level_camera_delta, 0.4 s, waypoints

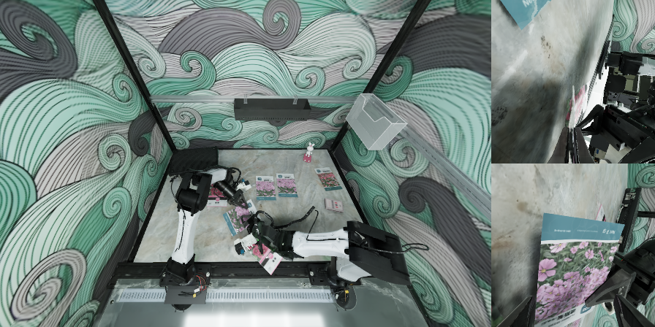R 3 723 242, -58 57 58, -39 -82 42, 72. L 0 737 331, 74 43 -52, 36 -90 -24, 4. Camera 795, 0 77 64, 100 0 0

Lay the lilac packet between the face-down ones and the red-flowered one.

R517424540498529534501 L477428602513474544496
